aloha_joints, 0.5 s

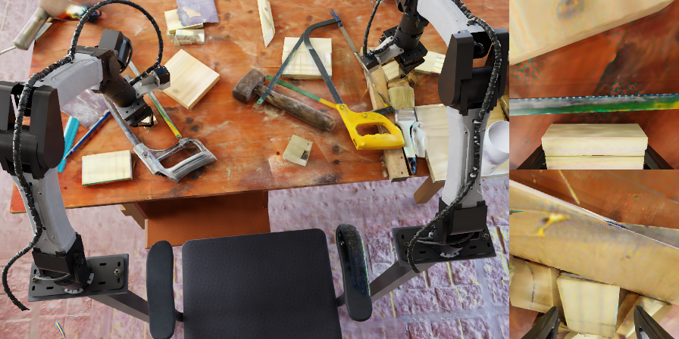R joints 2 135 116 -72 0 -109, 455 -384 37, -1 0 -100, 93 36 -1, 65. L joints -15 118 83 -47 11 47, 390 261 19, 8 -22 -97, -89 -46 3, 73. Camera -223 21 983, 41 -2 -91, -9 -100 -2
[-0.264, 2.065, 1.455, -0.822, 0.191, 0.812, 0.78, 0.036, 2.360, 2.027, -1.252, -0.003, -1.902, 0.69]

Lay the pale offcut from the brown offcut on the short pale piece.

[-0.258, 2.044, 1.406, -0.763, 0.201, 0.825, 0.33, 0.037, 2.341, 1.952, -1.189, 0.002, -1.918, 0.68]
